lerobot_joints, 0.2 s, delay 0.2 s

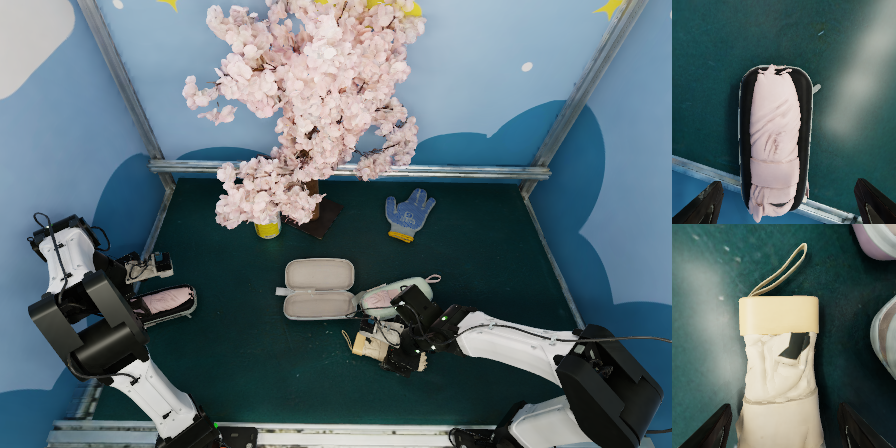R joints 47 84 39 -23 -11 -27, 195 -80 23, 12 38 -92, 95 -31 0, 76. L joints 40 108 90 -76 14 110, 285 482 107, 10 -26 -96, -93 -36 0, 91. Camera -113 63 885, 62 -2 -79, 0 -100 2
{"right_j1.pos": 47.0, "right_j2.pos": 84.4, "right_j3.pos": 39.1, "right_j4.pos": -23.2, "right_j5.pos": -11.3, "right_j6.pos": -27.4, "right_grip.pos": 84, "left_j1.pos": 40.0, "left_j2.pos": 108.0, "left_j3.pos": 89.7, "left_j4.pos": -75.9, "left_j5.pos": 14.4, "left_j6.pos": 109.6, "left_grip.pos": 100}

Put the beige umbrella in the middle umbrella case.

{"right_j1.pos": 47.2, "right_j2.pos": 84.4, "right_j3.pos": 37.9, "right_j4.pos": -21.8, "right_j5.pos": -10.9, "right_j6.pos": -27.3, "right_grip.pos": 67, "left_j1.pos": 40.0, "left_j2.pos": 108.0, "left_j3.pos": 89.7, "left_j4.pos": -75.9, "left_j5.pos": 14.4, "left_j6.pos": 109.6, "left_grip.pos": 100}
